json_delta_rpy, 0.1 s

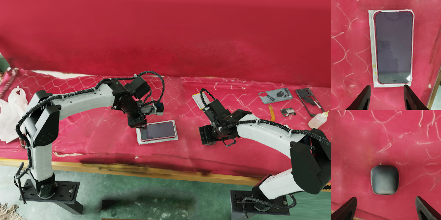R 241 -230 69, 32 8 -94, 26 -97 0, 87. L 277 59 87, 6 -31 -95, -98 -17 -1, 48. Camera -225 -58 935, 56 3 -83, 5 -100 0

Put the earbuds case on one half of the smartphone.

{"right": {"position": {"x": 2.9, "y": 0.5, "z": -10.7}, "rotation": {"roll": -0.3, "pitch": 0.1, "yaw": -0.4}}, "left": {"position": {"x": 26.8, "y": 24.9, "z": 12.2}, "rotation": {"roll": -0.3, "pitch": -1.0, "yaw": -3.3}, "grip": 0.94}}
